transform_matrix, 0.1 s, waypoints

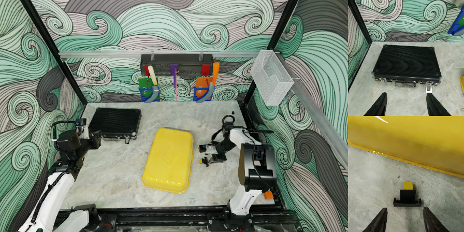R 289 -240 63, -5 49 -87, 99 10 0, 47. L 338 325 230, 91 1 -42, 1 -100 0, 52. Camera -126 -55 908, 64 0 -77, -1 -100 0
right matrix: -0.092 0.995 -0.049 0.289 0.867 0.104 0.487 -0.240 0.490 0.002 -0.872 0.063; gripper: 0.047
left matrix: 0.421 0.010 0.907 0.338 0.002 -1.000 0.010 0.325 0.907 -0.002 -0.421 0.230; gripper: 0.052

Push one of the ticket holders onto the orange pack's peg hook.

right matrix: -0.093 0.994 -0.050 0.291 0.868 0.105 0.486 -0.238 0.488 0.002 -0.873 0.063; gripper: 0.048
left matrix: 0.423 0.004 0.906 0.338 -0.004 -1.000 0.006 0.326 0.906 -0.006 -0.423 0.230
